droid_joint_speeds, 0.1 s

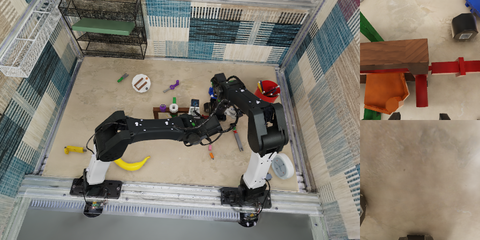R joints 19 106 77 -54 -8 107, 334 -165 65, 3 16 -99, -100 -3 -4, 14. L joints -68 116 91 -45 -40 -60, 272 -71 115, 68 0 -73, -1 -100 -1, 33. Camera -184 -28 946, 49 1 -87, 6 -100 2

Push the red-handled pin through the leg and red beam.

[0.00, -0.01, 0.01, 0.02, 0.00, 0.01, 0.62, 0.00, 0.00, 0.00, 0.00, 0.00, 0.00, 0.63]
